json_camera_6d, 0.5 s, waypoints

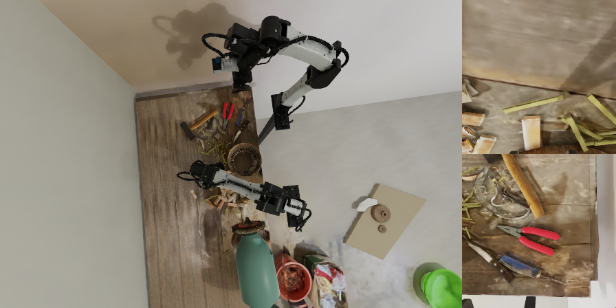R 7 -296 706, -43 18 89, -12 -98 14, 94. L -49 98 911, 14 3 99, -33 -94 8, 31. Camera 960, 0 -14 -99
{"right": {"position": [0.007, -0.296, 0.706], "rotation": [-0.896, 0.043, -0.441, -0.117, -0.983, 0.142], "gripper": 0.094}, "left": {"position": [-0.049, 0.098, 0.911], "rotation": [-0.932, 0.341, 0.121, -0.334, -0.939, 0.079], "gripper": 0.031}}

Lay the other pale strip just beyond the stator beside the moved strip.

{"right": {"position": [0.007, -0.296, 0.706], "rotation": [-0.896, 0.043, -0.441, -0.117, -0.983, 0.142], "gripper": 0.094}, "left": {"position": [-0.037, 0.102, 0.932], "rotation": [-0.923, 0.346, 0.169, -0.328, -0.937, 0.122], "gripper": 0.032}}
